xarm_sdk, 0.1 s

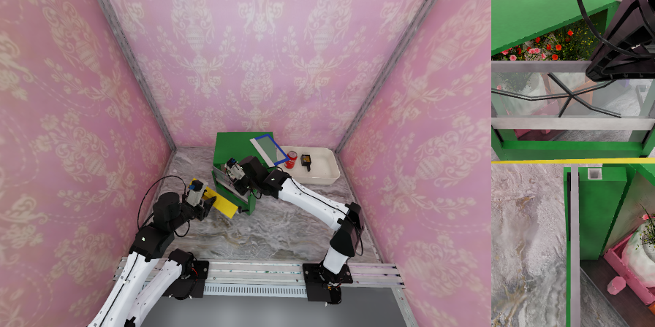R 309 98 254, 43 60 -67, 81 -59 0, 4. L 217 191 291, 77 -52 -38, -56 -83 1, 50. Camera -100 40 889, 63 2 -78, 2 -100 0
right.set_servo_cartesian([309.2, 98.1, 253.6, 179.8, -47.7, 54.2])
right.set_gripper_position(36)
left.set_servo_cartesian([216.6, 191.3, 291.0, 179.1, -67.9, -33.3])
left.set_gripper_position(456)

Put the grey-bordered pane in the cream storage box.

right.set_servo_cartesian([309.1, 97.0, 307.5, 179.7, -48.8, 54.1])
right.set_gripper_position(0)
left.set_servo_cartesian([216.5, 191.3, 291.3, 179.1, -68.0, -33.3])
left.set_gripper_position(348)
